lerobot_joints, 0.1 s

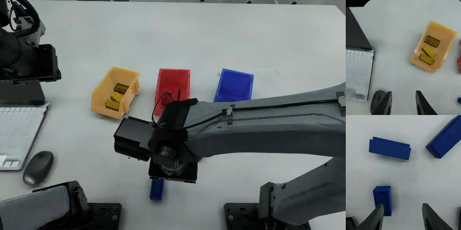R joints 73 85 54 -58 10 79, 101 -4 77, 17 -3 -99, -11 -99 1, 54. L joints 15 67 72 -65 3 6, 271 291 240, 49 7 -87, 14 -99 -1, 36. Camera -77 1 567, 58 0 -81, 0 -100 0
{"right_j1.pos": 72.7, "right_j2.pos": 85.1, "right_j3.pos": 54.4, "right_j4.pos": -57.7, "right_j5.pos": 9.8, "right_j6.pos": 78.6, "right_grip.pos": 59, "left_j1.pos": 15.1, "left_j2.pos": 67.1, "left_j3.pos": 71.8, "left_j4.pos": -64.9, "left_j5.pos": 3.3, "left_j6.pos": 6.1, "left_grip.pos": 39}

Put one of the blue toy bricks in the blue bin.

{"right_j1.pos": 77.7, "right_j2.pos": 91.1, "right_j3.pos": 61.4, "right_j4.pos": -59.1, "right_j5.pos": 9.8, "right_j6.pos": 83.5, "right_grip.pos": 60, "left_j1.pos": 15.1, "left_j2.pos": 67.1, "left_j3.pos": 71.8, "left_j4.pos": -64.9, "left_j5.pos": 3.3, "left_j6.pos": 6.1, "left_grip.pos": 39}
